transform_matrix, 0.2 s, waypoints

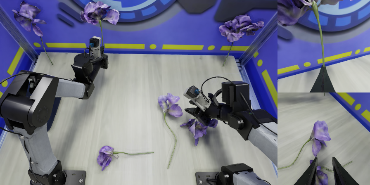R 262 -194 116, 47 53 -71, 82 -56 13, 37. L 540 181 148, 97 -22 -6, -22 -97 -8, 0. Camera -11 5 702, 50 1 -87, 1 -100 0
right matrix: 0.325 0.820 0.471 0.262 0.641 -0.557 0.528 -0.194 0.695 0.130 -0.707 0.116; gripper: 0.037
left matrix: 0.041 -0.221 0.974 0.540 -0.096 -0.971 -0.217 0.181 0.995 -0.085 -0.061 0.148; gripper: 0.000

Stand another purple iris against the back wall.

right matrix: 0.195 0.849 0.491 0.254 0.712 -0.467 0.524 -0.173 0.674 0.247 -0.696 0.148; gripper: 0.038
left matrix: 0.058 -0.224 0.973 0.542 -0.113 -0.970 -0.217 0.184 0.992 -0.097 -0.082 0.135
